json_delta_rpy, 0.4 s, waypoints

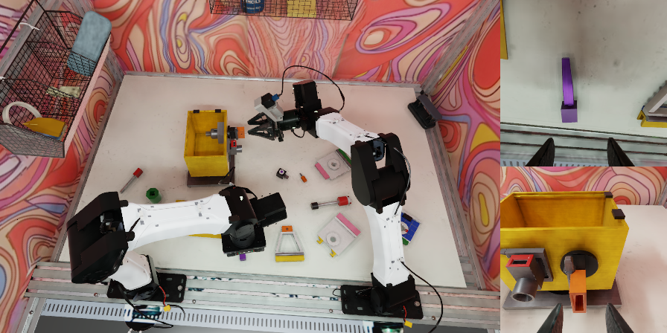R 447 55 121, -8 96 -28, 100 8 -2, 34. L 101 50 63, -9 -7 -99, 21 -98 5, 44. Camera -87 24 853, 48 3 -88, 6 -100 0

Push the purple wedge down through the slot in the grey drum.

{"right": {"position": {"x": -3.9, "y": -5.5, "z": 20.5}, "rotation": {"roll": 1.2, "pitch": -0.6, "yaw": 0.9}, "grip": 0.37}, "left": {"position": {"x": -6.3, "y": 9.4, "z": -6.6}, "rotation": {"roll": 2.7, "pitch": 1.1, "yaw": 0.0}}}
